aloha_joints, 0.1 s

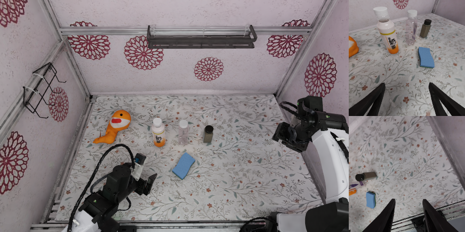R joints -11 78 82 -75 -3 20, 276 -351 230, 36 -2 -93, -47 -86 -17, 52. L joints -32 32 17 -19 0 0, 207 174 123, 71 -45 -54, -53 -85 0, 83. Camera -130 59 878, 64 0 -77, -1 -100 0
[-0.564, 0.552, 0.296, -0.334, 0.002, -0.006, 0.91, -0.193, 1.360, 1.429, -1.310, -0.048, 0.352, 0.57]

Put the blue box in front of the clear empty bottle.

[-0.522, 0.531, 0.303, -0.404, 0.056, 0.033, 0.91, -0.193, 1.360, 1.429, -1.310, -0.048, 0.352, 0.58]
